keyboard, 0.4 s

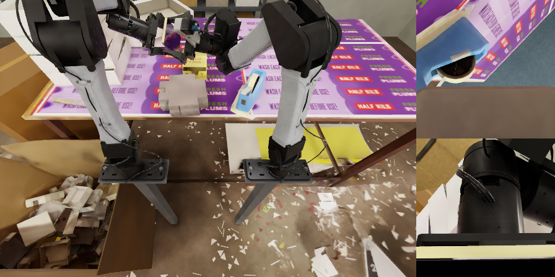R -123 286 589, -98 -12 15, 19 -69 70, 91. L -123 329 633, 85 47 22, 21 -69 69, 74. Camera 557, 1 82 57, 100 -1 0

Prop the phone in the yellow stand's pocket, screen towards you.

R> x31 L> x14
